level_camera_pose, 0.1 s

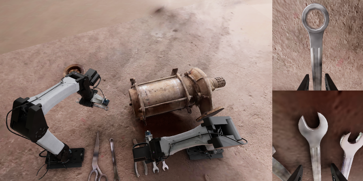R 79 849 85, 1 100 -1, 97 -1 22, 49. L -263 766 357, -2 100 -2, -29 -3 -96, 29. Camera 864, -1 86 50, 100 1 0
R520712271501600499597499522049 L434692339498600498471497404029

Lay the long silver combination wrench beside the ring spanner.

R520710271500600499597500522051 L439690330500600499496499400000
